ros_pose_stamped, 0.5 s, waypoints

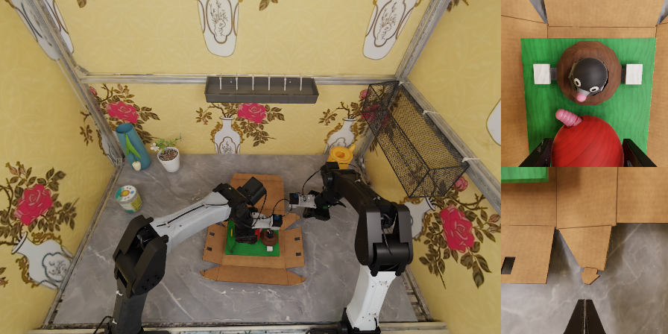R 382 -243 63, 3 37 -93, 100 -6 1, 0. L 299 -40 91, 3 -29 -96, -100 5 -5, 57. Camera -68 -16 845, 66 -2 -75, -2 -100 1
right_pose: {position: {x: 0.3816, y: -0.2427, z: 0.0634}, orientation: {x: -0.714, y: -0.673, z: -0.142, w: 0.127}}
right_gripper: {position: 0.0000}
left_pose: {position: {x: 0.2986, y: -0.0399, z: 0.0913}, orientation: {x: 0.678, y: -0.720, z: 0.119, w: 0.088}}
left_gripper: {position: 0.0567}

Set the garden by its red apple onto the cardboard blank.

right_pose: {position: {x: 0.3816, y: -0.2427, z: 0.0634}, orientation: {x: -0.714, y: -0.673, z: -0.142, w: 0.126}}
left_pose: {position: {x: 0.2900, y: -0.0433, z: 0.0783}, orientation: {x: 0.673, y: -0.724, z: 0.108, w: 0.106}}
left_gripper: {position: 0.0403}
